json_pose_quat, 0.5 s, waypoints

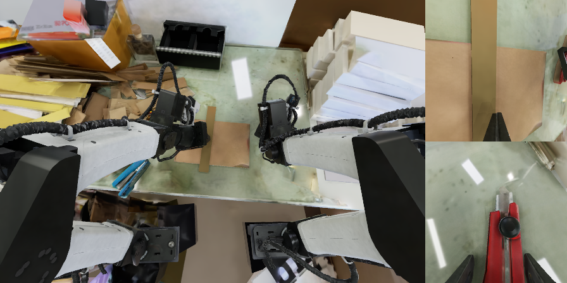R 331 -210 13, 59 -34 -73, -50 -86 0, 55. L 289 16 31, 27 -57 -77, -9 -81 57, 0. Camera 52 8 569, 39 -2 -92, -3 -100 0
{"right": {"position": [0.331, -0.210, 0.013], "rotation": [0.094, 0.897, -0.242, 0.356], "gripper": 0.055}, "left": {"position": [0.289, 0.016, 0.031], "rotation": [0.304, 0.942, -0.002, 0.142], "gripper": 0.000}}

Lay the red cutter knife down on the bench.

{"right": {"position": [0.337, -0.211, 0.011], "rotation": [0.098, 0.897, -0.240, 0.357], "gripper": 0.000}, "left": {"rotation": [0.304, 0.942, -0.005, 0.144]}}
